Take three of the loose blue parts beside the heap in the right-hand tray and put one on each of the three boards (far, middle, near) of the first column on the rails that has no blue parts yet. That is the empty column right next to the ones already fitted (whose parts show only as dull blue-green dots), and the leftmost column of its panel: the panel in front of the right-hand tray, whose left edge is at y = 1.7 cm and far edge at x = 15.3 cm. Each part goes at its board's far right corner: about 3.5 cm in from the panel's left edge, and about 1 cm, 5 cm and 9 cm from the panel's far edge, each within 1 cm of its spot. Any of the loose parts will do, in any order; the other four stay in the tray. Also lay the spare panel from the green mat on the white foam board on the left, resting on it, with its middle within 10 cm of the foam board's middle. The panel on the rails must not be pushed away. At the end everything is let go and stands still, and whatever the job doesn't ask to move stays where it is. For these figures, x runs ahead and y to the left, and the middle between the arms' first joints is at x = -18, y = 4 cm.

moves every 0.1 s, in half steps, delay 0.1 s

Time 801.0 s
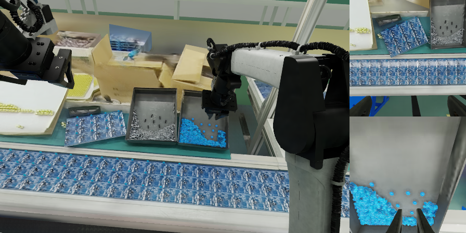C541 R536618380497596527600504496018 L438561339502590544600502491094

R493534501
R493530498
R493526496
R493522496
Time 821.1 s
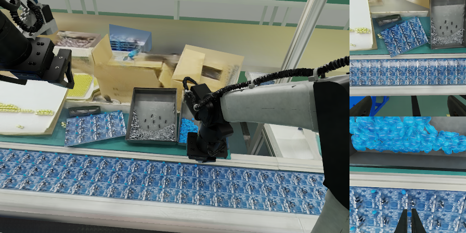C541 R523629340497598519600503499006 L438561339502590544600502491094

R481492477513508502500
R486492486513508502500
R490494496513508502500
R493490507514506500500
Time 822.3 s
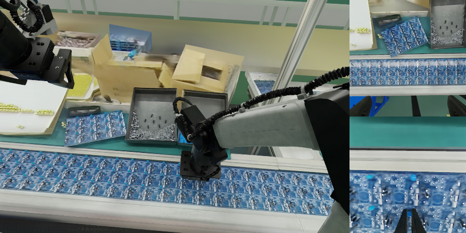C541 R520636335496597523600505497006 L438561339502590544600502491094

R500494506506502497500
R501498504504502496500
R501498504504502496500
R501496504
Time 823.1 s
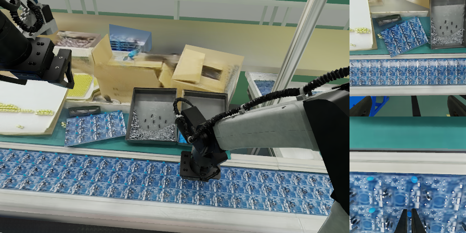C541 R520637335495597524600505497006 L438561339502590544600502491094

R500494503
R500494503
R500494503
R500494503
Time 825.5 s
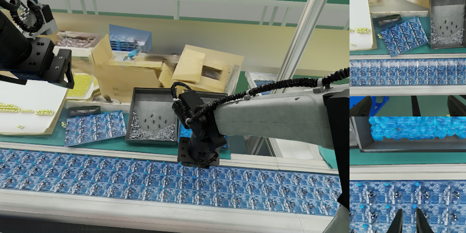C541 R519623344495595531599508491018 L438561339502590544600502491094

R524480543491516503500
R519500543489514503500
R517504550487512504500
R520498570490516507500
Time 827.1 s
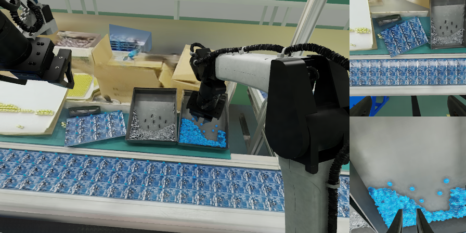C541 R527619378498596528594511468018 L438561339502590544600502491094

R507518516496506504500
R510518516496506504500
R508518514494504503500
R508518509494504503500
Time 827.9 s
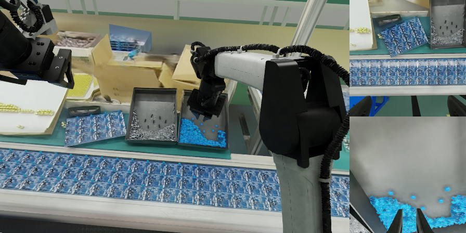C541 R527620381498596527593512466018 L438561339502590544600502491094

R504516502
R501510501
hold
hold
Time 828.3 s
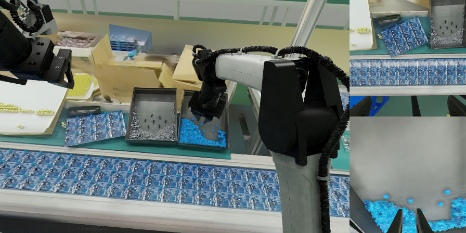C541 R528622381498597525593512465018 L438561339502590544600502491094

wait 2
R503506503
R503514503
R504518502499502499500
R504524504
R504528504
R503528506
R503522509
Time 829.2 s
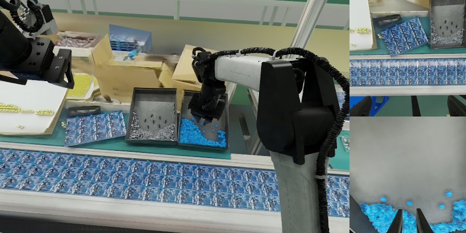C541 R528625380498597524593511464018 L438561339502590544600502491094

R503520509
R501522507
R500520506
R501518504
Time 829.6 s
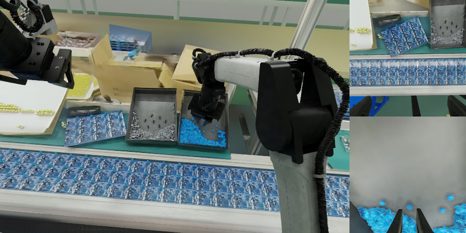C541 R528625381498597524593511464018 L438561339502590544600502491094

R500516503
R501516501
R501516501
R501516501
R503516500
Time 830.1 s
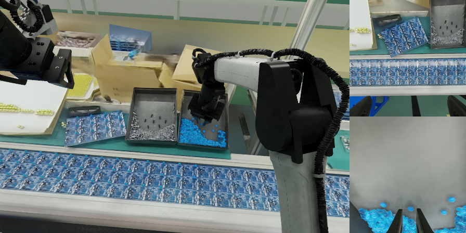C541 R528626382497597525593512464018 L438561339502590544600502491094

R503514497
R501508499
hold
hold
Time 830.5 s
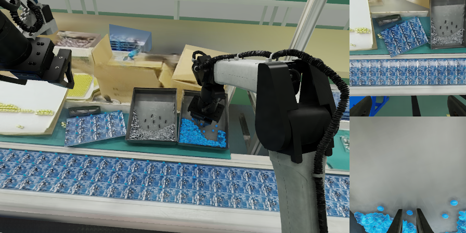C541 R528627382498597525593512464018 L438561339502590544600502491094

R500502500501500499495
R500502500501500499495
R500502500501500499493
R499502501501500499494
R497502500500500500495
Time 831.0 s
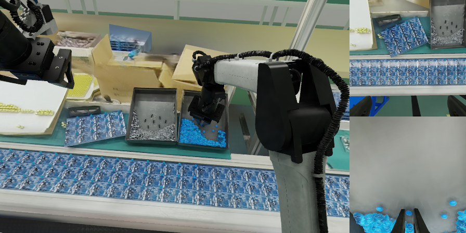C541 R529627382498597525593511464008 L438561339502590544600502491094

R497502500500498500495
R499502499500498500495
R499502499500498500495
R499502499500500500495
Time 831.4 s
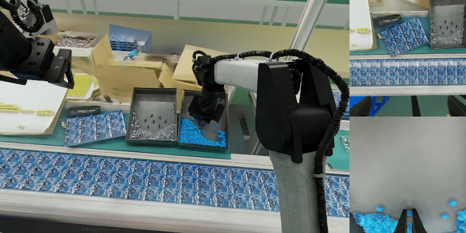C541 R529627382498597525593511464007 L438561339502590544600502491094

R499492499503500500506
R497482500
R496458490504494499500
R496432482504490499500
R493432452503486497500
R490430423502482496500
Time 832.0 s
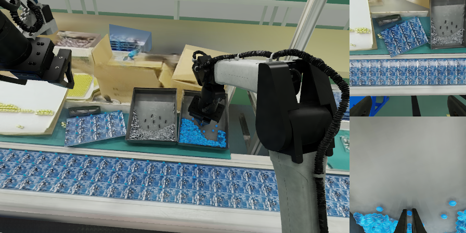C541 R530627378498597523593510465007 L438561339502590544600502491094

R484428410504480496500
R474430412509478497500
R471440414511476497500
R475448422513478496500
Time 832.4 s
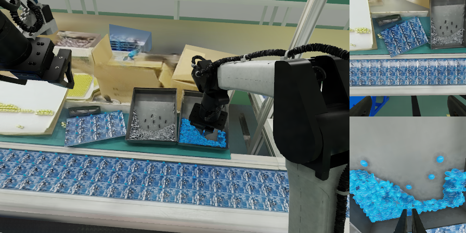C541 R528625364498598520596508471007 L438561339502590544600502491094

R476458426513480496500
R476464432514480498500
R478468433514482498500
R479472434516482496500
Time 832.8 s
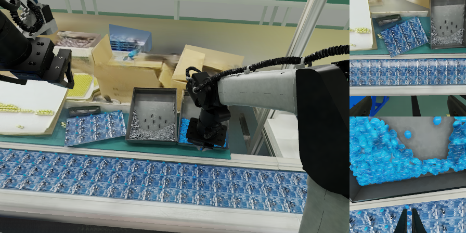C541 R525626349498598518598506480007 L438561339502590544600502491094

R479472434516482496500
R479474437516482496500
R480476439514484498500
R480478439514486498500
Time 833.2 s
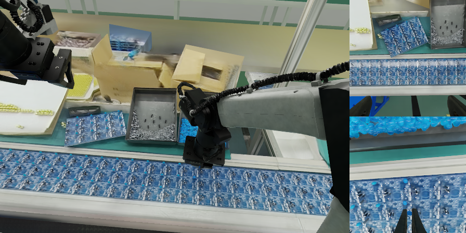C541 R522629335498598519599504490007 L438561339502590544600502491094

R484476454514490498500
R487484466514494500500
R489488477514496500500
R492490483513498502500
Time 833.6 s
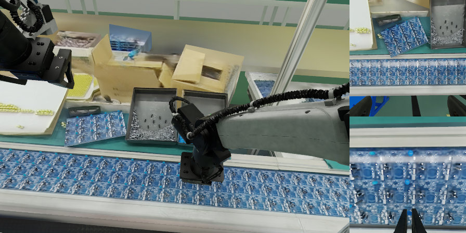C541 R521632326499598519600502495007 L438561339502590544600502491094

R492490494513498502500
R491488505514500503500
R491484511514500503500
R491484511513500502500
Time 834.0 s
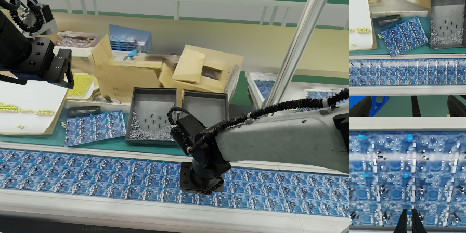C541 R520635324498598520600503495007 L438561339502590544600502491094

R491484511513498502500
R494486508511498500500
R496488507510498499500
R494488508508498500500
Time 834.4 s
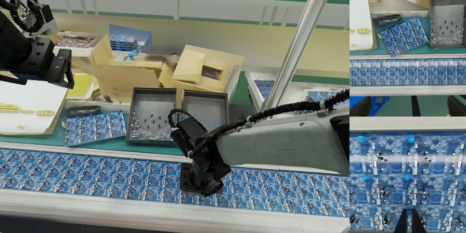C541 R520637324497598521600504495007 L438561339502590544600502491094

R494488508507498499500
R496490507507498499500
R497492506506498497500
R497494503
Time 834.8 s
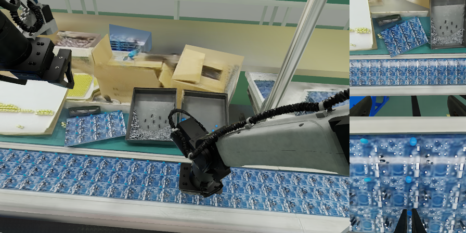C541 R520637325496597523600505496007 L438561339502590544600502491094

R497494503
R499492501
R499490501
R499490501
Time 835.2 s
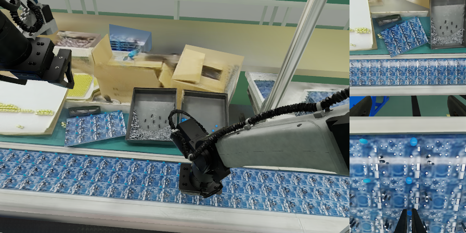C541 R519637325496597523600505496007 L438561339502590544600502491094

R499490501
R499490501
R500490503
R500492503
R501492501
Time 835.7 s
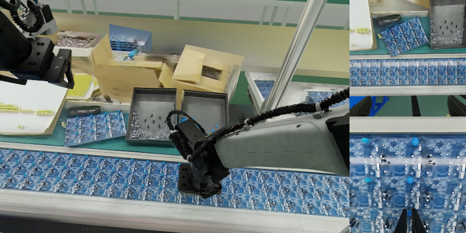C541 R519637325497597524600503496007 L438561339502590544600502491094

R499492501
R499492501
R499492501
R499492501
R497492503
R497492503501500501514 L500506503502496496500
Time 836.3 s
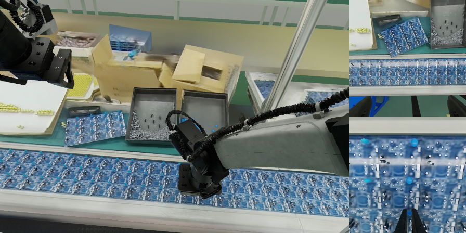C541 R520637325498597525600503497007 L438561339502590544600502491094

R497492503501502501511 L501512504506492492500
R497492503501500501506 L501526510512482480495
R497492503 L501532516518472472495
R499482501504500504500 L502526523528466465493
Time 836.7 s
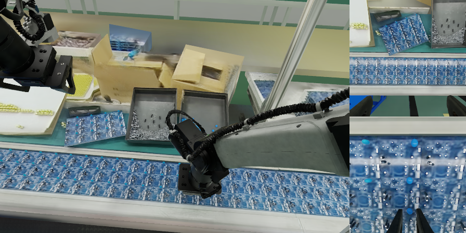C541 R519637326498597525600503496018 L438567339504590543600497498090

R499472501508500506500 L505520531533464463495
R500448500506500506513 L505520537535462461494
R501434499500500500513 L506516541538462461500
R504426496494500497537 L505516543538462461494
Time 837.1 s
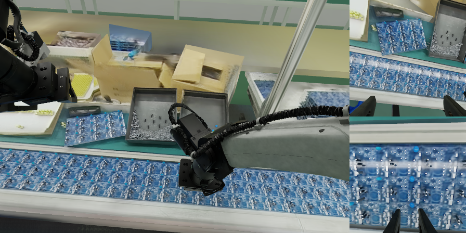C541 R519629326495596529600507496030 L438576340509585552597481516082

R504428493492500494530 L503514544539460460500
R510450488490500493525 L502510545539460460494
R515470481489500491511 L499508545539460460500
R515492481489500491506 L499506545539460460494
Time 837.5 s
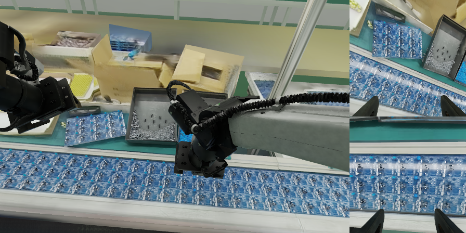C541 R518617328495596529600506496069 L439584342511577563587462531075

R510500485492500494500 L498506544541460461500
R506502492 L498504544541460461494
R504504496 L499502542541462461500
L496500542542460463494
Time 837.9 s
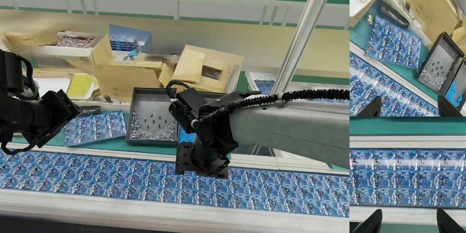C541 R519617326497597525600504496069 L439593345510568572570444543068

L496500542540460464500
L496498542542460466494
L489496544542458466500
L488494542543456467494
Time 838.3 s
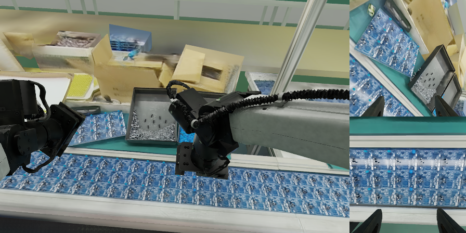C541 R519617326497597525600504496069 L441602348507558581548426548060

L486492541543454467500
L486494541542454466494
L482498539540452464500
L481498538540452464494
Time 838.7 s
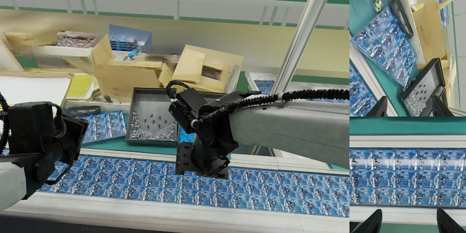C541 R519617326497597525600504496069 L442608351501550587529417548053

L481492535542454466500
L481478529539462474500
L481470526539466477500
L482466522537470481500
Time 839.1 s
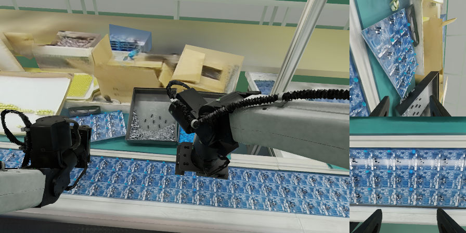C541 R519617326497597525600504496069 L441613355491542590507410542050

L487478518533472482500
L487480512527476485500
L487478512526478486495
L487478510526478486495
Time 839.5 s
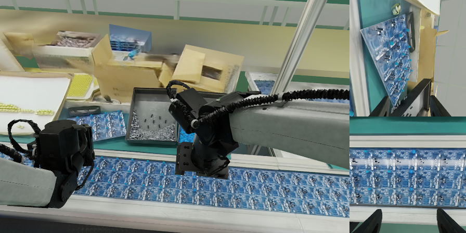C541 R519617326497597525600504496069 L440614357485537592498407537048

L490484507520482489500
L491488503519484491500
L490486504519484491500
L493488501516488493500
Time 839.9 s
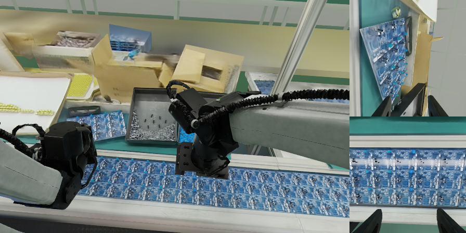C541 R519617326497597525600504496069 L440615358481533592491406532046

L493484501513490496500
L493480498511494497500
L496484498510494499500
L496486498510496499500
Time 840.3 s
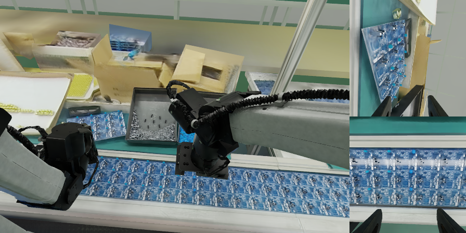C541 R519617326497597525600504496069 L440615358480532593490405531046

L496486498510496499500
L496490498507496499500
L499496499
L499498499
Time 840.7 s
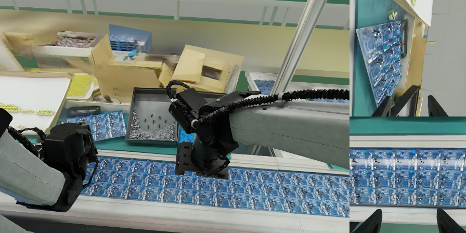C541 R519617326497597525600504496069 L439613358478528594488404526046

hold
L499504499
hold
L497518503493500501500
L494532506487498501500
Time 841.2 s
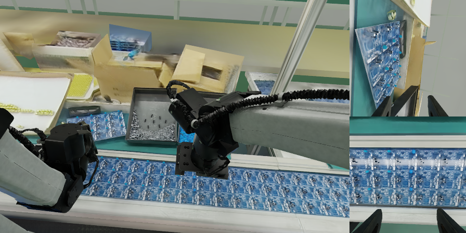C541 R519617326497597525600504496069 L439614358478530593489405528046

L491548511483498502500
L491554520480498502500
L489542532486496502500
L488526545493496501500
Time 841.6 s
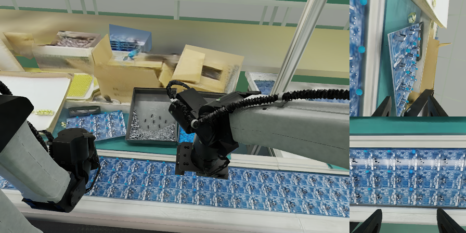C541 R519617326497597525600504496069 L439625359477541589490409539046

L483514546496494501500
L481510546499494501500
L482502542
L482504536500496500500
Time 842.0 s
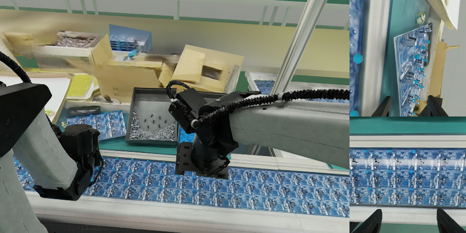C541 R519617326497597525600504496069 L437628364475543587489410542046

L488492528507496502484
L491482522511498503484
L492478518515498505477
L494472517518498508484
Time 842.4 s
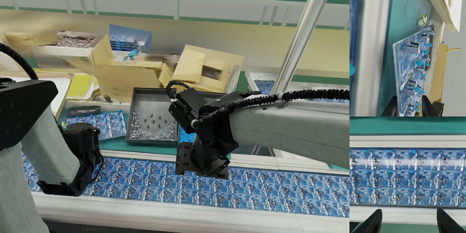C541 R519617326497597525600504496069 L437628366475541588488409539023

L493470515520500509477
L493468513521500510484
L494474508515500507494
L501506501
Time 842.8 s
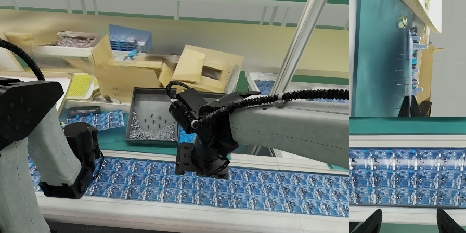C541 R519617326497597525600504496069 L436623368472530591492404528003

L499494501501502501500
L496482501503502503500
L492452500510502504498
L490422498514502506498
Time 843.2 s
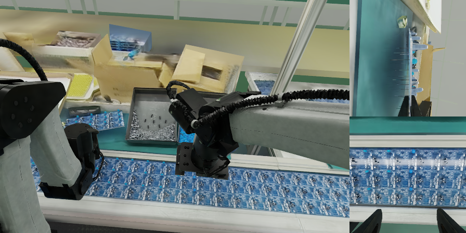C541 R519617326497597525600504496069 L435622367472529592492404528003

L489404500518502508498
L489402503518502508498
L490434501510504507498
L492462500501504507498
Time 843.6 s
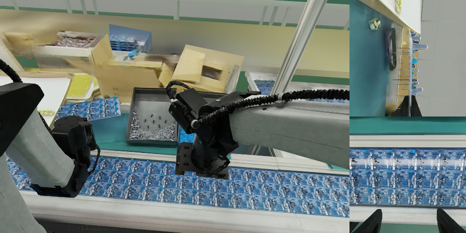C541 R519617326497597525600504496069 L434609367470518594493402517003

L496482501498504507498
L500486503500504506498
L501486504500504506498
L501484504501504504498
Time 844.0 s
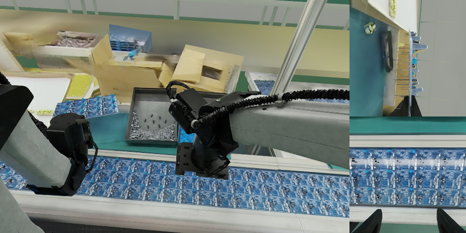C541 R519617326497597525600504496069 L433608367470519593494402518003

L501484504501506504498
L501482504501506504498
L501482504
L501484504
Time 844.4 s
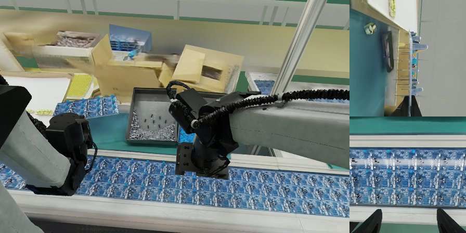C541 R519617326497597525600504496069 L433607367471519594496402519003

L501490504
L501496504
L501494504
L500494503
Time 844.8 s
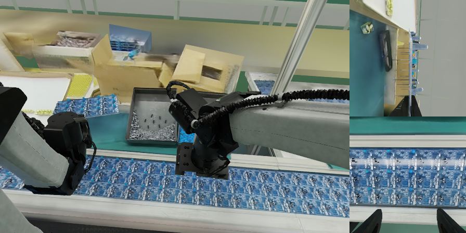C541 R519617326497597525600504496069 L433607367472519594497402519003

L500492503
L500492503
L498494504
L498494504
L500496503
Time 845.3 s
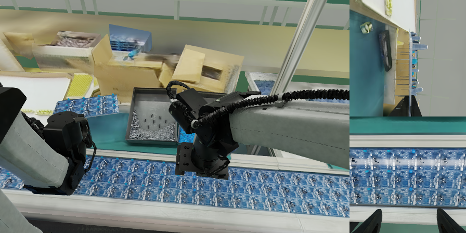C541 R519617326497597525600504496070 L433607367472519594497402519003

L500498503
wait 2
L481498509501502499498
L463498516504504499498
L440498524504508499498
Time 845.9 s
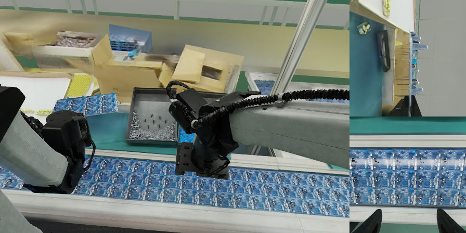C541 R519617326497597525600504496070 L428605368470517594496402517003

L436502531503514500498
L437502535504518502498
L465500530506520500498
L468500530506522500498
